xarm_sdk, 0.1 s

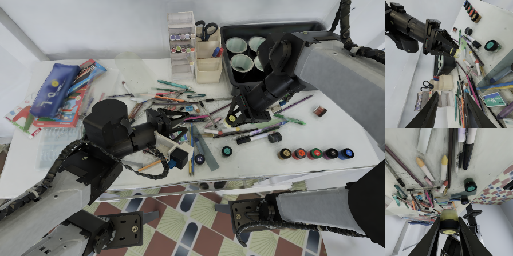R 254 -152 118, -7 43 -90, -99 -14 1, 33. L 240 -12 152, 38 -87 -32, -45 12 -88, 46. Camera 47 -2 564, 39 -7 -92, -10 -99 3
right.set_servo_cartesian([254.0, -151.7, 118.4, 179.4, 26.1, -82.3])
right.set_gripper_position(297)
left.set_servo_cartesian([239.6, -11.6, 151.5, -109.9, -20.4, -149.2])
left.set_gripper_position(423)

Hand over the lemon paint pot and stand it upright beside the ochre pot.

right.set_servo_cartesian([226.2, -197.2, 108.1, 179.6, 21.7, -92.7])
right.set_gripper_position(236)
left.set_servo_cartesian([244.2, 17.5, 149.5, -125.5, -37.0, -126.4])
left.set_gripper_position(433)
